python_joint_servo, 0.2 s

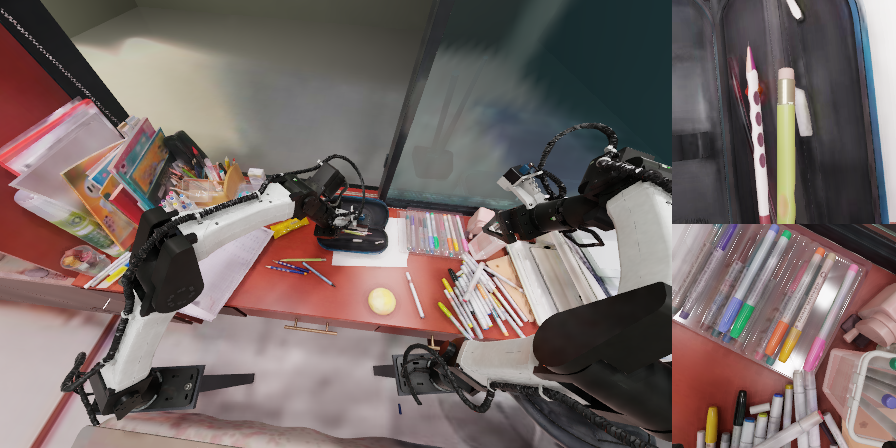R joints -39 88 84 -70 -21 -54, 288 -484 213, 43 12 -90, 31 -95 2, 81. L joints -47 137 119 -45 14 57, 364 -114 79, 13 -49 -86, -94 22 -26, 5. Camera 17 -62 637, 55 -6 -83, -5 -100 4
right.servo_j([-0.675, 1.527, 1.460, -1.222, -0.366, -0.941])
right.gripper.move(0.081)
left.servo_j([-0.812, 2.388, 2.084, -0.790, 0.245, 0.997])
left.gripper.move(0.005)

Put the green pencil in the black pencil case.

right.servo_j([-0.788, 1.556, 1.510, -1.237, -0.410, -0.960])
right.gripper.move(0.082)
left.servo_j([-0.818, 2.430, 2.186, -0.731, 0.188, 0.933])
left.gripper.move(0.000)
